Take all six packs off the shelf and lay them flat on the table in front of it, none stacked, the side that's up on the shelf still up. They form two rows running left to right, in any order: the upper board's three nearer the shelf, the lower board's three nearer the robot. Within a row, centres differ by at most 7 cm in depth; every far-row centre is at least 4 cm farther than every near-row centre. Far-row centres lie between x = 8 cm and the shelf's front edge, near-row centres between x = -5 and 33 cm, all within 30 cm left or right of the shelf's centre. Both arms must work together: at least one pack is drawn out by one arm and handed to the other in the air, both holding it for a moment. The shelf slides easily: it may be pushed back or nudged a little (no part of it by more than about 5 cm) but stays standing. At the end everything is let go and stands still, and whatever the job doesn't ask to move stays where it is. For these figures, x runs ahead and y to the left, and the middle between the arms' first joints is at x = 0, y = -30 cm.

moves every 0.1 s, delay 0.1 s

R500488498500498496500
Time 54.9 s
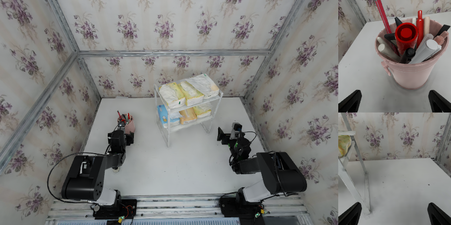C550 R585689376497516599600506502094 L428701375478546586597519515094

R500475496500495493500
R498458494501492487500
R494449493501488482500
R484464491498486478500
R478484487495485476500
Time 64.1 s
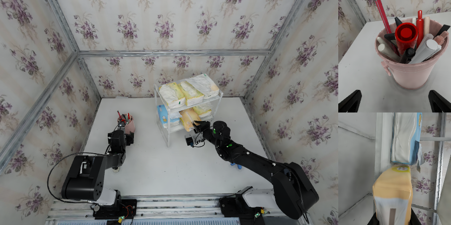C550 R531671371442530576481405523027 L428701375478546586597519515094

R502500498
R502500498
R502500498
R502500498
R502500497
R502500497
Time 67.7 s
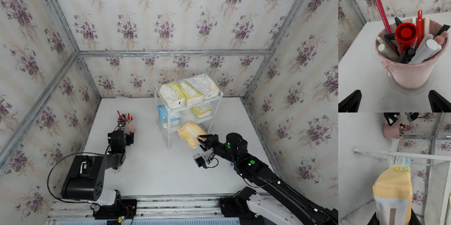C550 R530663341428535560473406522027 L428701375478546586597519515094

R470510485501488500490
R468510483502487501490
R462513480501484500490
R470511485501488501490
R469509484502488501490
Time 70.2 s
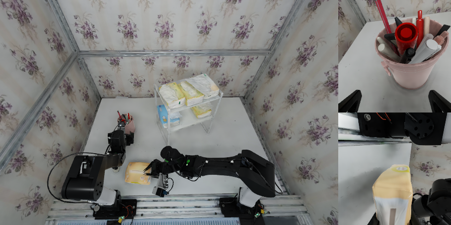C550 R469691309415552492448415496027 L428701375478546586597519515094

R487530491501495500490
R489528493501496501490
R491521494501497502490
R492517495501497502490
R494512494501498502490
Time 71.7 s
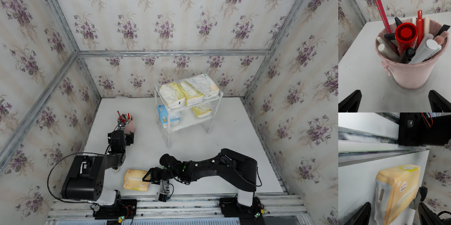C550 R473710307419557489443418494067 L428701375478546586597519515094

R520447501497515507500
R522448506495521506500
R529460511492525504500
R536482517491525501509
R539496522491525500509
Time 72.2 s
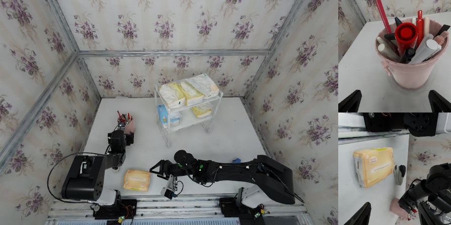C550 R483688311411546505454411504069 L428701375478546586597519515094

R534502522492521500505
R534500525494521501506
R535496526495521503506
R533497522495519503500
R534496523496519504506
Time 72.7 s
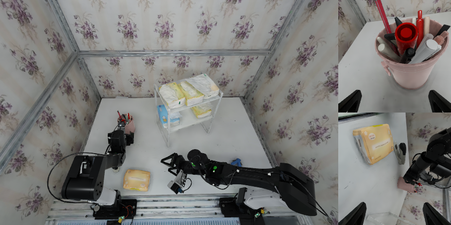C550 R496684319414545524459411520081 L428701375478546586597519515094

R535497524495520504506
R533499522496518504500
R534497523496519504505
R536498523496519504505
R535500522496518504500
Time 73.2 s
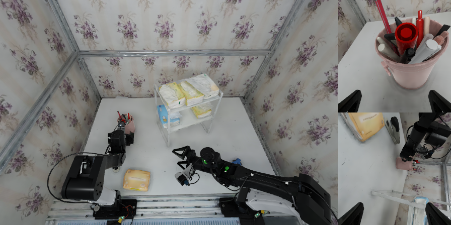C550 R508680327418540542471409530089 L428701375478546586597519515094

R536500523496518504500
R537502523496519505500
R536502522497518504500
R537503522497518505500
R537502523497518505500
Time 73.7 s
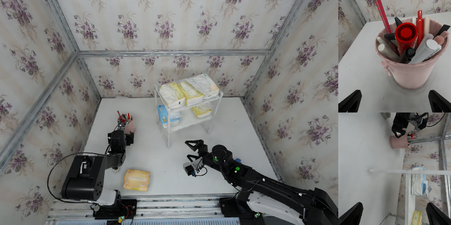C550 R523676337428536559484408536090 L428701375478546586597519515094

R537503522497517505500
R537503522498517506500
R538503522498517506500
R537503521498516506500
R536500522499516507500
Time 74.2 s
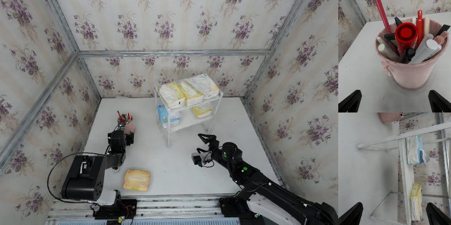C550 R538675347442533574498408539090 L428701375478546586597519515094

R536500523500516507500
R532501522500515507500
R522499525502514508500
R512500527502512507500
R507499527503512507500
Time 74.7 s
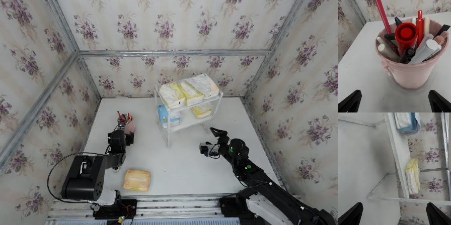C550 R551675356457530585511408539090 L428701375478546586597519515094

R508496526504512507500
R507487520506510507500
R503483518507508507500
R500484517507507506500
R499487517506506505500
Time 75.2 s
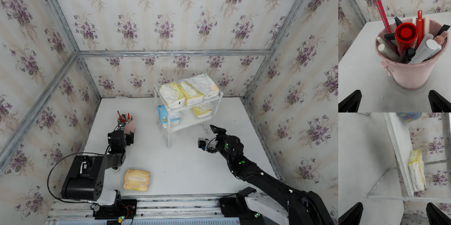C550 R553679362465531588517410539090 L428701375478546586597519515094

R499488515505506505500
R497488514505505505500
R496487513506505505500
R495489512505504505500
R497489509505504505500
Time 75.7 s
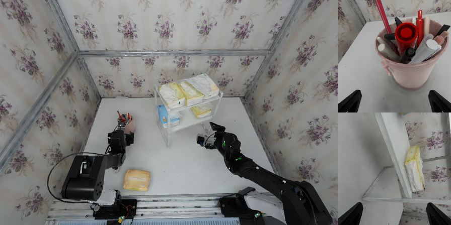C550 R553679367469530590520409537090 L428701375478546586597519515094

R498488507505503504500
R498488505505502504500
R497489504504501504500
R497490504504501504500
R497491503503501504500
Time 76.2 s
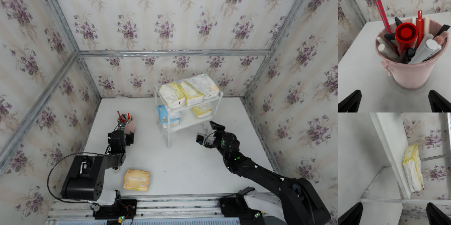C550 R553678368470528591522409535090 L428701375478546586597519515094

R497491503503501504500
R497492503503501503500
R497491503503501503500
R497492503503501503500
R497492503503501503500
R497492503503501503500
R497493503503501503500
R497493503503501503500
R497493503503501503500
R497493503503501503500
R497493503503501503500
R498493503503501503500
R499494502502501502500
R499495501
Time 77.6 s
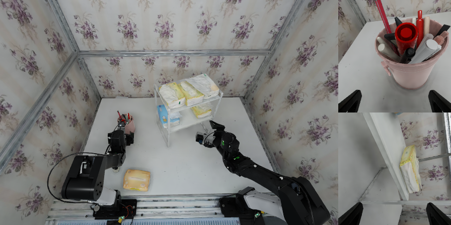C550 R552677369471526592523409533090 L428701375478546586597519515094

R499497501
hold
hold
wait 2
R495501510501499498500
R491503520502499495500
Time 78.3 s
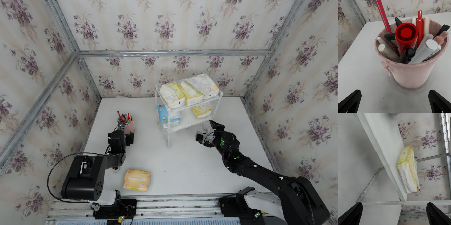C550 R552676369471525592524409533090 L428701375478546586597519515094

R487504532503499494500
R485501537504499494500
R488497531504499496500
R489495532504499497500
R489496535503499498500
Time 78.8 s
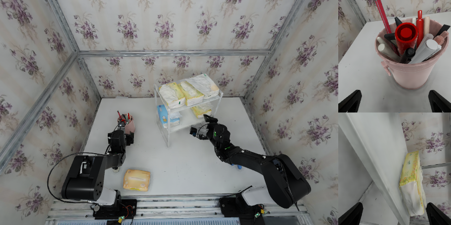C550 R546679382471527592519408533090 L428701375478546586597519515094

R491499530
R493502526
R496503522
R497508516499500500500
R498515507496501502500
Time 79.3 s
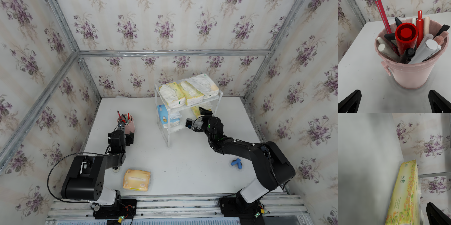C550 R541678393471525593519407531090 L428701375478546586597519515094

R499524499492502506500
R499529497489503509500
R500530496489503508500
R499531495488502507500
R493530487489501504500
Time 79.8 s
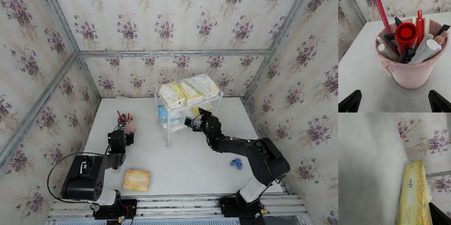C550 R540681395471526592528410534090 L428701375478546586597519515094

R487530479489500501500
R480531471490499498500
R477532464490498497500
R488532460491496493500
R499532459492495489500
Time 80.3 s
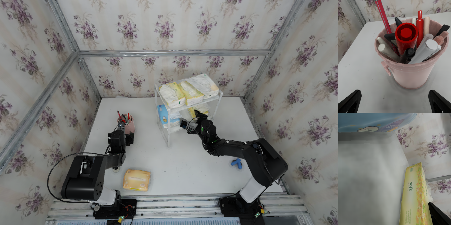C550 R532681389470524592533412534091 L428701375478546586597519515094

R519532463493493484500
R530532467495492480500
R537532470497491477500
R539532473497490477500
R533531476497490479500
